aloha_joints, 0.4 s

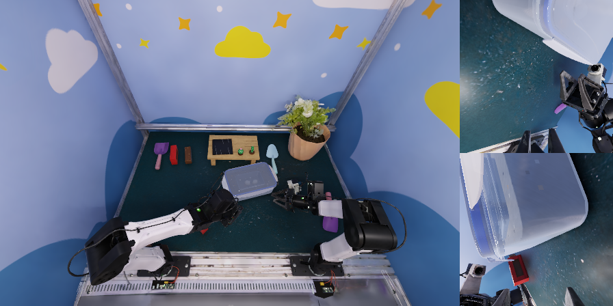R joints -3 89 24 12 -62 43, 273 -172 60, 34 85 -39, -19 -34 -92, 41. L joints -56 73 38 -7 4 -98, 190 3 119, 36 -65 -67, 51 -46 72, 12. Camera -121 65 880, 63 -2 -78, -1 -100 2
[-0.981, 1.275, 0.672, -0.128, 0.063, -1.715, 0.13, -0.060, 1.551, 0.412, 0.210, -1.081, 0.753, 0.45]

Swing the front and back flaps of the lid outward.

[-0.800, 1.330, 0.834, -0.275, 0.273, -1.215, 0.09, 0.004, 1.657, 0.392, 0.500, -0.966, 0.908, 0.33]
